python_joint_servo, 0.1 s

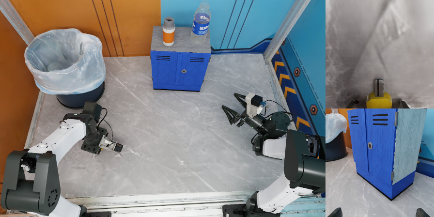R joints -16 104 28 76 -58 1, 392 -269 150, 75 67 0, 67 -75 -1, 75. L joints -8 99 58 -48 -1 102, 284 266 16, 1 1 -100, -94 34 -1, 45. Camera 2 18 860, 47 -3 -88, -5 -100 0
right.servo_j([-0.279, 1.818, 0.497, 1.325, -1.008, 0.018])
right.gripper.move(0.075)
left.servo_j([-0.143, 1.722, 1.007, -0.842, -0.016, 1.778])
left.gripper.move(0.045)

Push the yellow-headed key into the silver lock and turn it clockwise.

right.servo_j([-0.279, 1.818, 0.496, 1.325, -1.008, 0.018])
right.gripper.move(0.076)
left.gripper.move(0.039)
